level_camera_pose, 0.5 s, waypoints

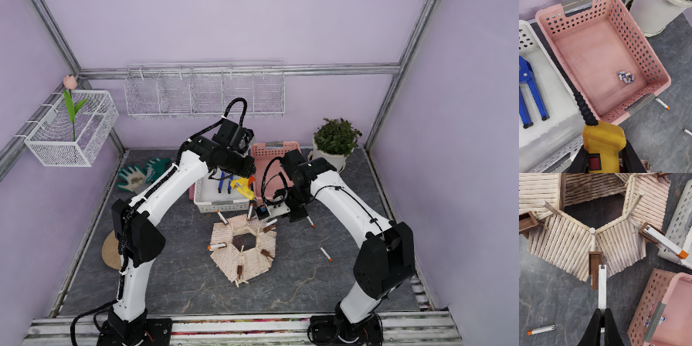R 60 710 416, -35 94 1, -41 -17 90, 6. L -36 658 567, 42 80 42, 86 -21 -46, 29. Camera 874, 0 77 64, 100 0 0
R515678354465594501459483590006 L491664392542580542586479454029

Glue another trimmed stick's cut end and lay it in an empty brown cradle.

R514678353464593496459488590000 L490664392542580543586479454000
